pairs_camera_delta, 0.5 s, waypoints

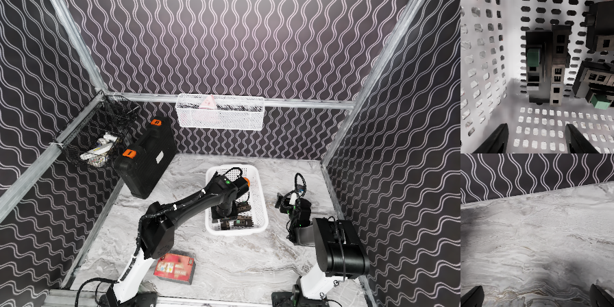R 277 205 916, 5 -41 91, 98 18 3, 94. L -28 285 822, -5 71 71, 98 -8 15, 53. Camera 884, 1 -68 -73

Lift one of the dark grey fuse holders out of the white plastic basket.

L: position x=+5 y=+31 z=+45 rotation rx=+1.2 ry=+1.2 rz=-1.1 grip=-1
